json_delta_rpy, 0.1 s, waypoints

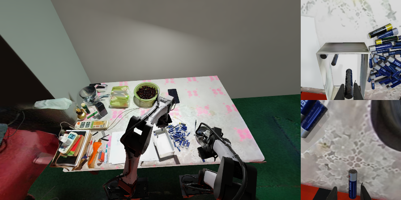R 162 -248 42, 13 6 -99, 20 -98 -3, 28. L 326 -13 121, 0 -1 -100, 21 -98 1, 10. Camera -110 64 904, 65 -1 -76, -5 -100 -3

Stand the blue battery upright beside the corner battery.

{"right": {"position": {"x": 2.0, "y": -2.6, "z": 2.4}, "rotation": {"roll": -0.9, "pitch": -0.6, "yaw": 0.1}, "grip": 0.32}, "left": {"position": {"x": -0.6, "y": 0.6, "z": -0.1}, "rotation": {"roll": 0.2, "pitch": 0.0, "yaw": -1.0}, "grip": 0.03}}
